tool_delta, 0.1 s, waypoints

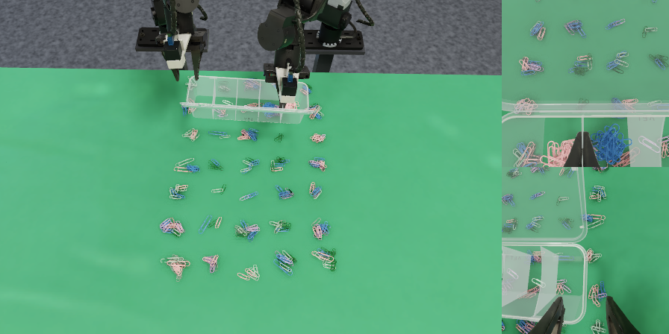R -139 653 585, 6 84 -54, -100 7 0, 41. L 81 711 546, -6 84 -54, -100 -4 4, 2. Camera 816, 1 88 47, 100 -1 0

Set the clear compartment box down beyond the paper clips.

R504500499499502500499 L503493506507501498498
